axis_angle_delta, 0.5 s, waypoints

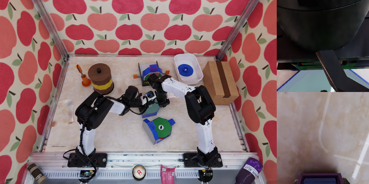R 340 -118 26, 5 -19 -98, -97 -23 0, 46. L 325 -49 55, 24 -86 -45, -97 -24 -4, 0. Camera -141 50 963, 51 -1 -86, 0 -100 1

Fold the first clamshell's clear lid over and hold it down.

right position: -0.1 0.5 0.1; rotation: 0.96 0.02 0.27 1.5; gripper: 0.0
left position: -0.4 0.3 -1.4; rotation: 0.05 0.94 -0.35 1.8
